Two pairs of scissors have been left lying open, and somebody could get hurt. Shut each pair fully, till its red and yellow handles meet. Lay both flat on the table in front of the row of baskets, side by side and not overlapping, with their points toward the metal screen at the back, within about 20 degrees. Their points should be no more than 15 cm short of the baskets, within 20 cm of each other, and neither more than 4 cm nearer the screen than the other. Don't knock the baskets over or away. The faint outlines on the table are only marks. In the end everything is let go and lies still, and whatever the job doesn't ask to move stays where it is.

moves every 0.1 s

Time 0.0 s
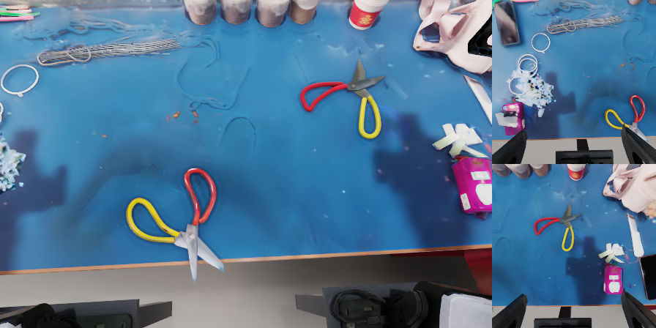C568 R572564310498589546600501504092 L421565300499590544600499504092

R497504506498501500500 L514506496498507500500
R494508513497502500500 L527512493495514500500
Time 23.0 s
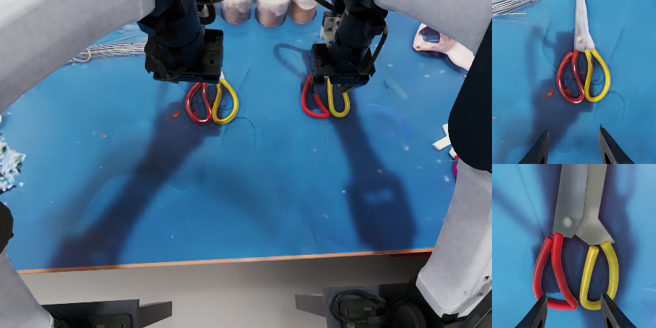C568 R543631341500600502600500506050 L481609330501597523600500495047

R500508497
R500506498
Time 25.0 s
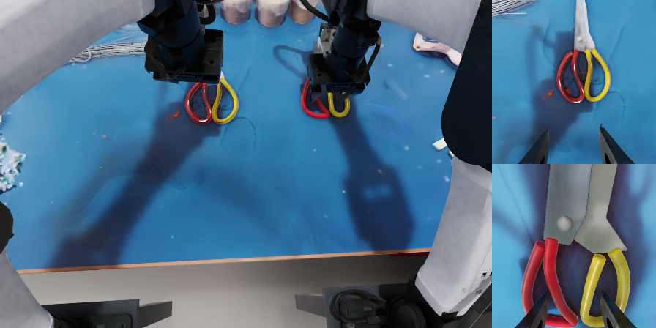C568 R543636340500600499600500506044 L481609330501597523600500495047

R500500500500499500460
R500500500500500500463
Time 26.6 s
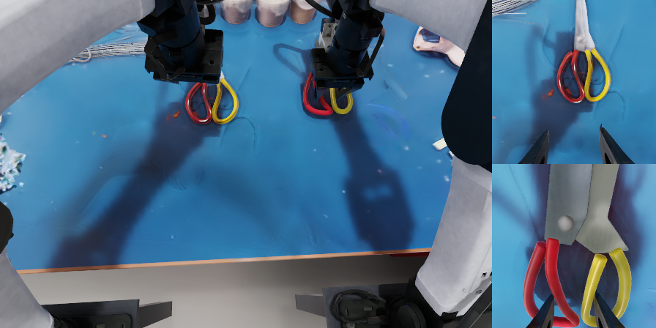C568 R543632340500600498600500506037 L481609330501597523600500495047

R499489503503500501490
R499491502
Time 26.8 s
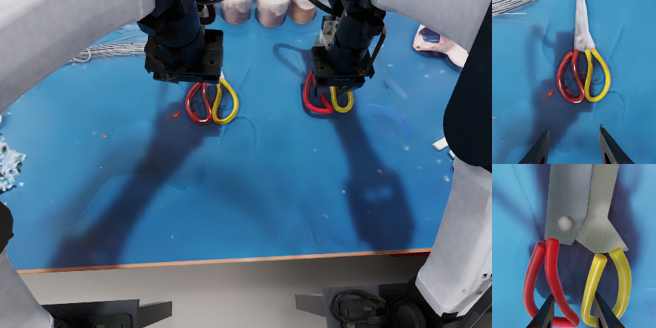C568 R543631341500600499600500506037 L481609330501597523600500495047

R499494502
R500497501
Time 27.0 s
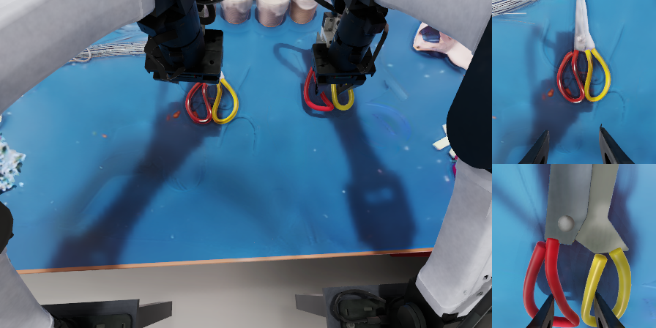C568 R543630341500600500600500506037 L481609330501597523600500495047

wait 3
R485500497500498500490
R473500495500496500490
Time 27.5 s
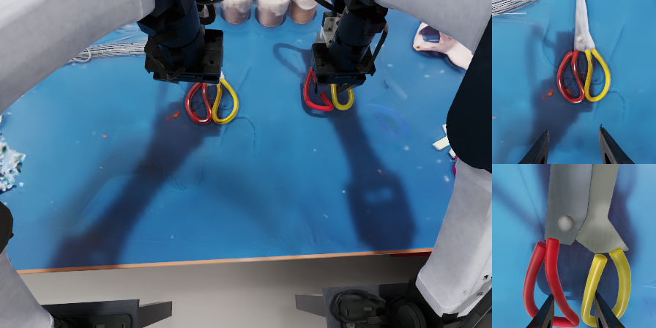C568 R542630341500600500600500507037 L481609330501597523600500495047

R467501494500495500490
R473501495500497500490
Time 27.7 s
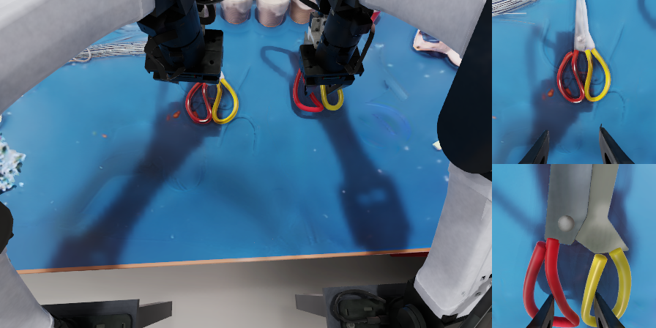C568 R536629340500600501599500511037 L481609330501597523600500495047

R480505496499498500490
R484509496
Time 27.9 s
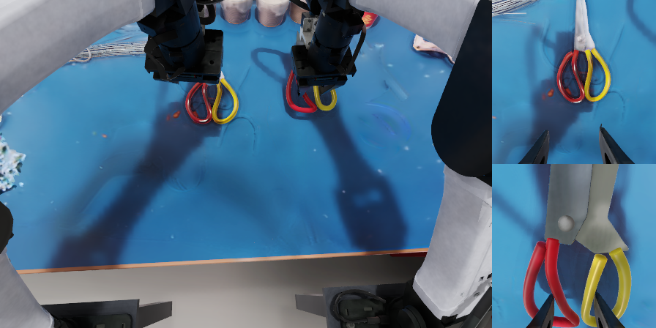C568 R534629340499600501599500512037 L481609330501597523600500495047

R484511496499500500490
R483513495498499499490
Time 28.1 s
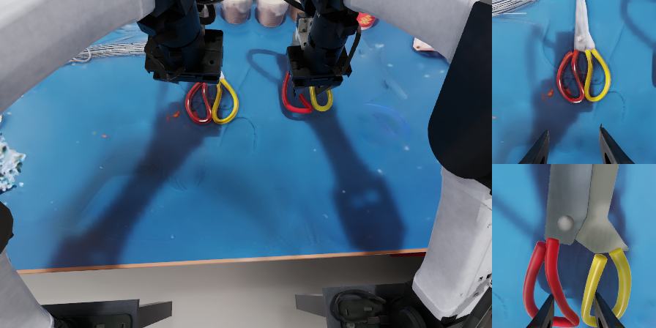C568 R532629339499600501599501513037 L481609330501597523600500495047

R486515495
R490515497
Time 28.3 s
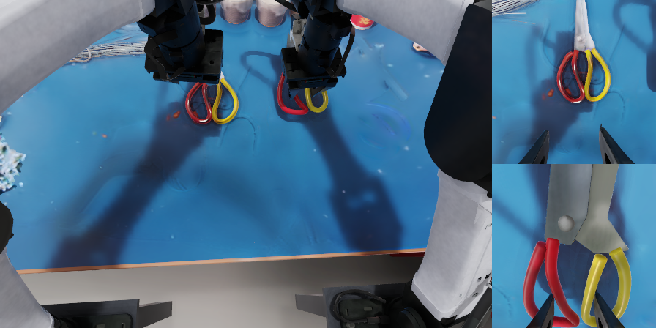C568 R529629338499600501599501514037 L481609330501597523600500495047

R494518498
R496521499
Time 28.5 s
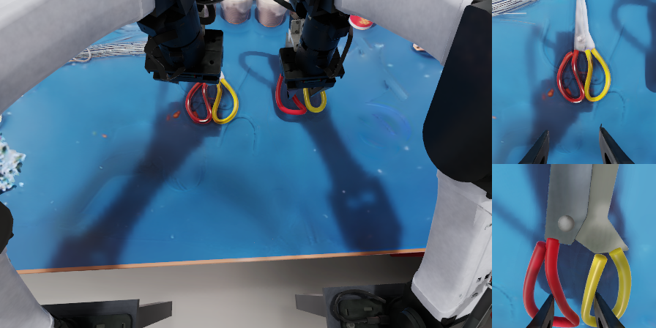C568 R529629339499600502599501514037 L481609330501597523600500495047

R497523498
R498527496496500499490
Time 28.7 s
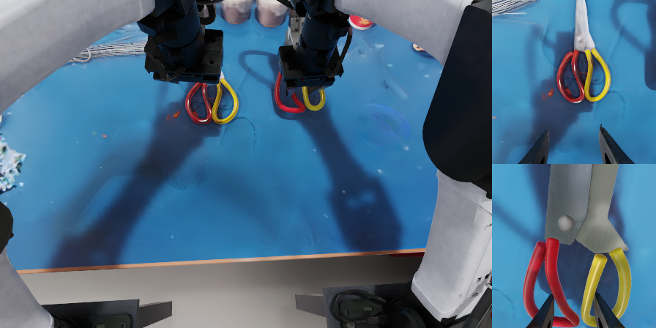C568 R528629340498600504599501514037 L481609330501597523600500495047

R498527494495500499490
R500527491494500498490
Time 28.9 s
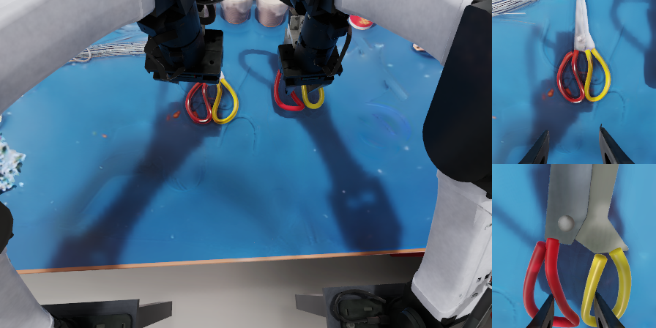C568 R528629341498600505599501514037 L481609330501597523600500495047

R500527489494500498490
R501527490494500497490
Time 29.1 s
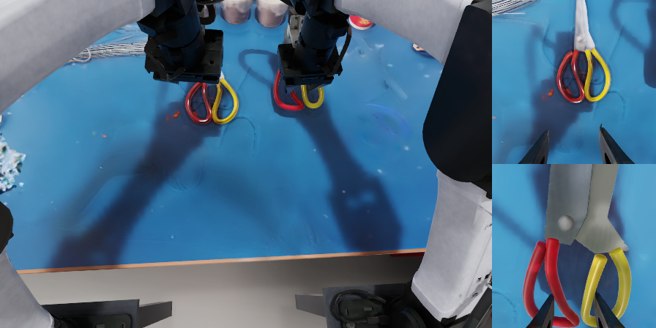C568 R528629341498600506599502514037 L481609330501597523600500495047

R501527488493500497490
R501527488493500497490
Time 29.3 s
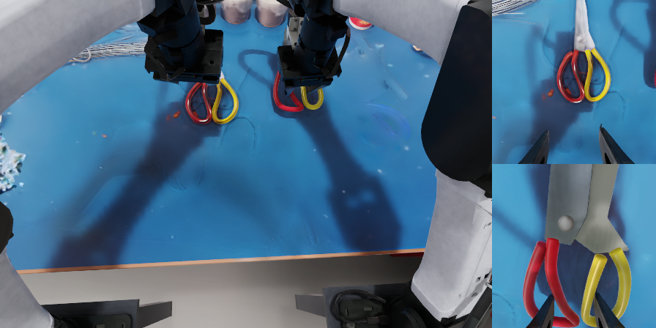C568 R528631340498600504599501514037 L481609330501597523600500495047

R501523489494500498490
R501515493496500499490
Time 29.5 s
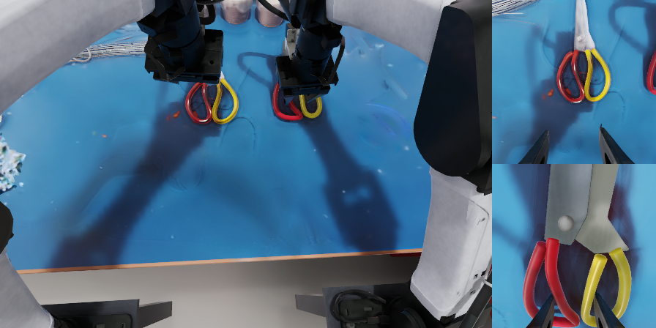C568 R528635338500600500599500514037 L481609330501597523600500495047

R500505498
hold
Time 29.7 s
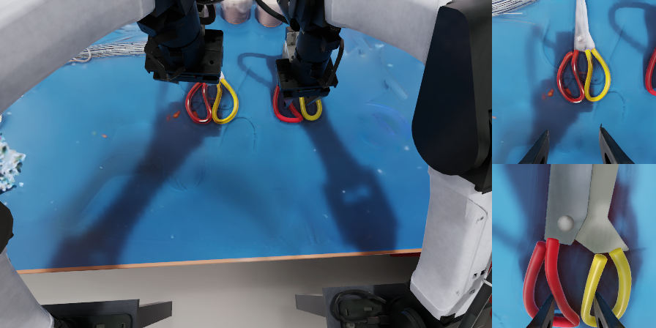C568 R528636338500600499599500514037 L481609330501597523600500495047

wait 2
R500500500500500500514
R500500500500500500508
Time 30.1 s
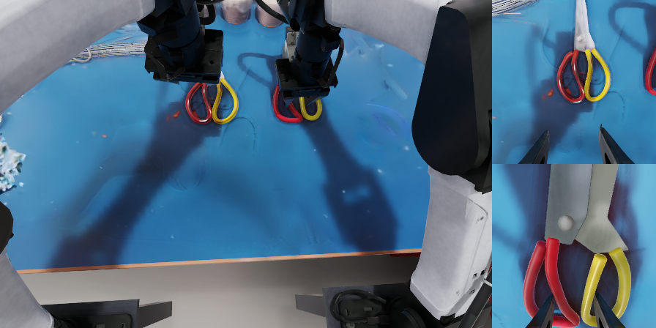C568 R528636338500600500599500514042 L481609330501597523600500495047

R500500500500500500506
hold
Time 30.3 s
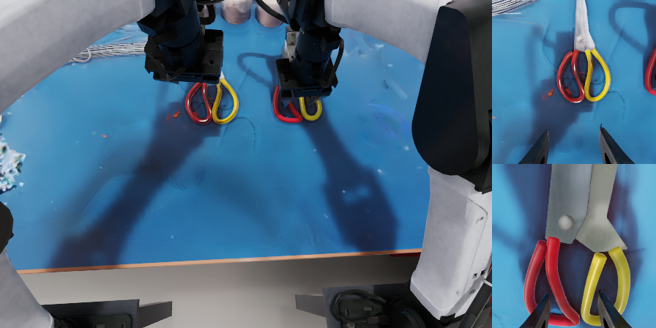C568 R528636338500600500599500514045 L481609330501597523600500495047

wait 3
R499496501
R499493502
R499483502
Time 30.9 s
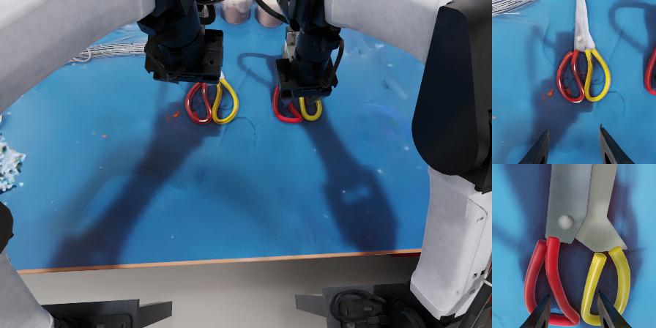C568 R528635337500600499599500514045 L481609330501597523600500495047

R499474502
R502458496509500502500
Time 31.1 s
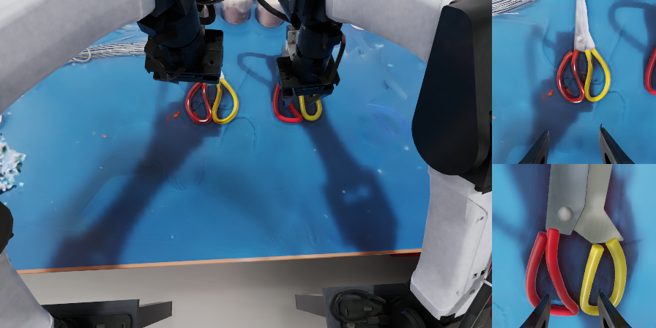C568 R529633337501600498599500514045 L481609330501597523600500495047

R505444488517500503500
R507438481519500503500
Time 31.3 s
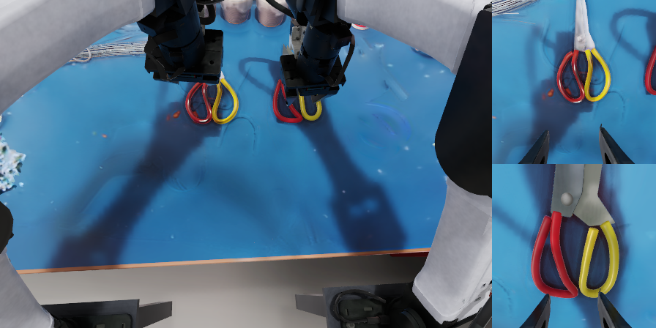C568 R529626334498600505599501514045 L481609330501597523600500495047

R508442482518500502500
R510457481514501501500
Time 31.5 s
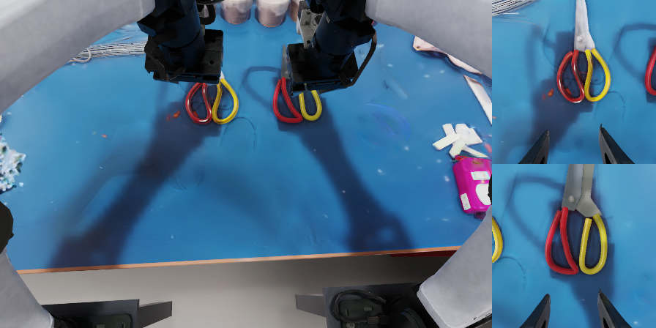C568 R530616331496599515599502514045 L481609330501597523600500495047

R512467479511501500500
R510477486508501499500
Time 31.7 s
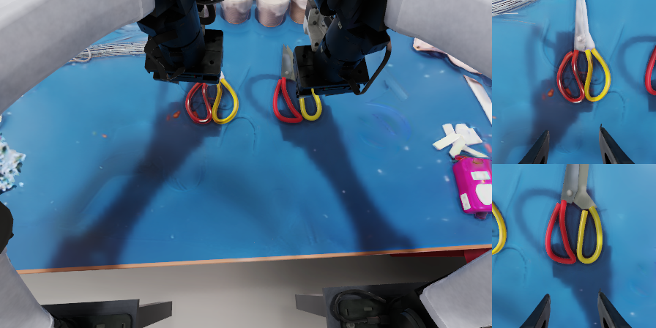C568 R531612328495598520599502514045 L481609330501597523600500495047

R506483494506501499500
R505492498503501499500
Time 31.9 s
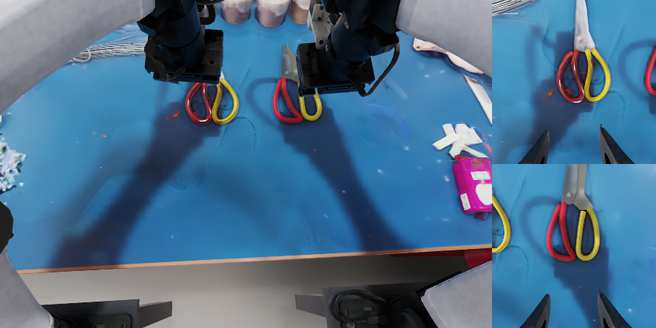C568 R531610327495597522599502514045 L481609330501597523600500495047

R504495498
R504495498
R504495498
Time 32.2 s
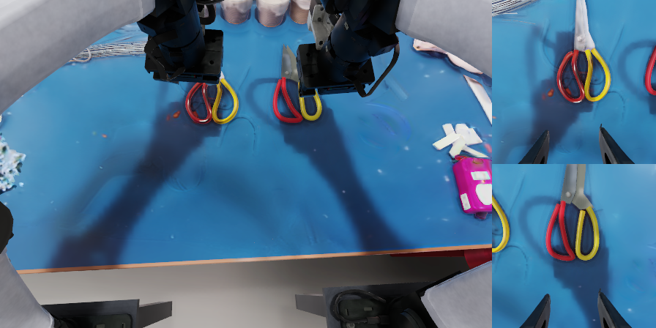C568 R531611327496597522599501514045 L481609330501597523600500495047

R504495498
R502494500
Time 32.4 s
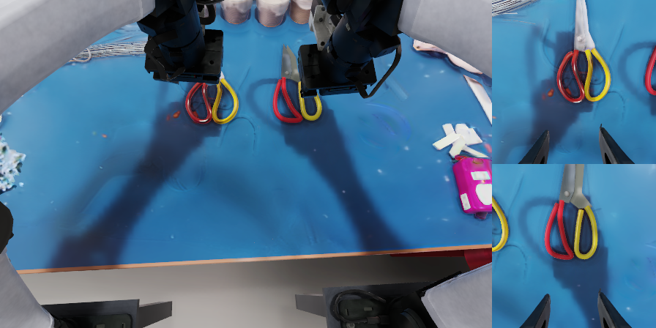C568 R532610327496597523599501514045 L481609330501597523600500495047

R501496500
hold
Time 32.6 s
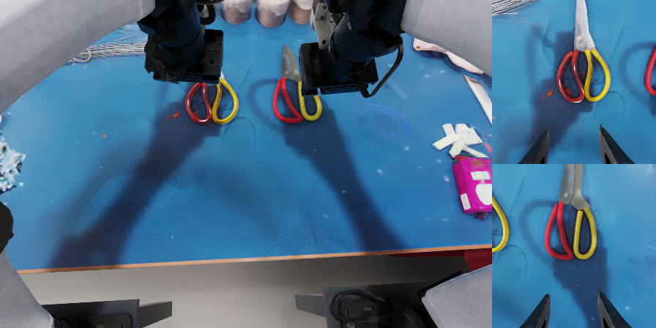C568 R532609327496597523599501514045 L481609330501597523600500495047

hold
hold
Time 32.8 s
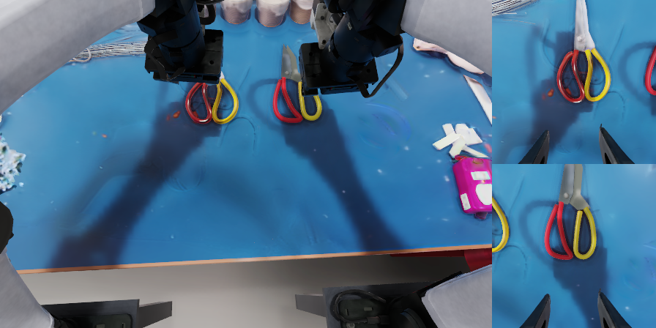C568 R532609327496597523599500514045 L481609330501597523600500495047

hold
hold
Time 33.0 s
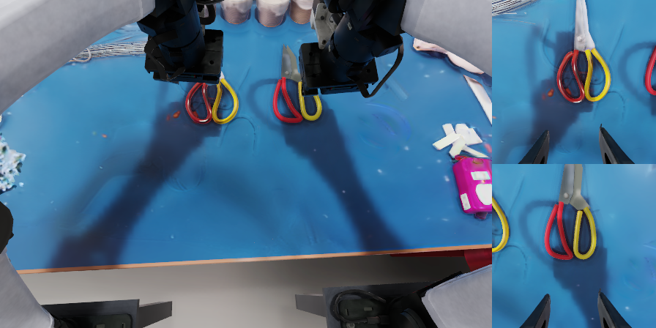C568 R532609327496597524599500514045 L481609330501597523600500495047

hold
hold
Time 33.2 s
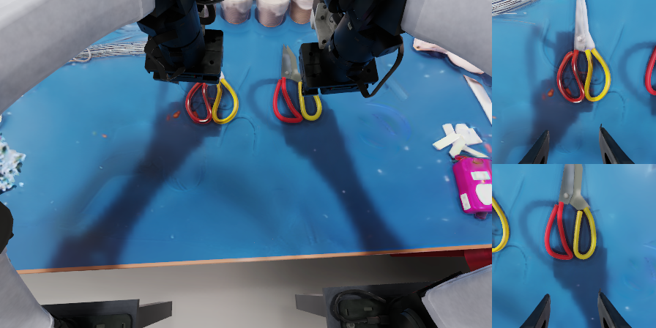C568 R532609327496597524599500514045 L481609330501597523600500495047

hold
hold
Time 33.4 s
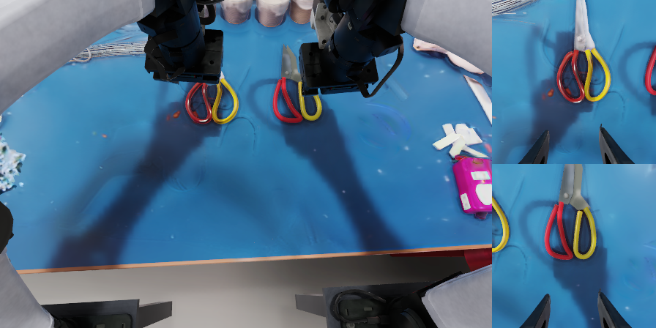C568 R532609327496597524599500514045 L481609330501597523600500495047

hold
hold
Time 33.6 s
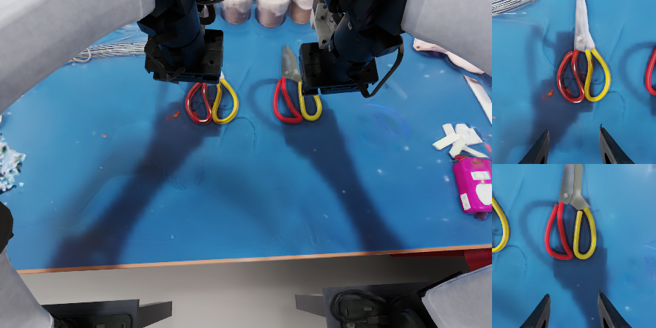C568 R532609327496597524599500514045 L481609330501597523600500495047

hold
hold
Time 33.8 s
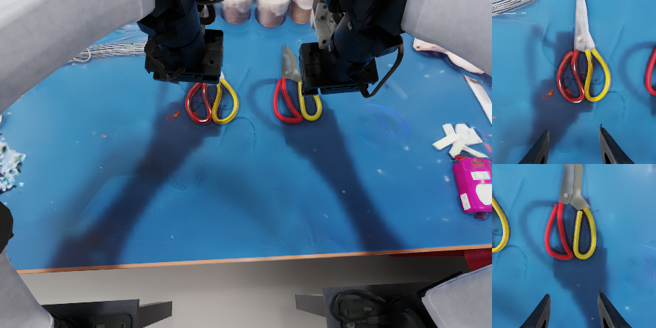C568 R532609327496597524599500514045 L481609330501597523600500495047

done
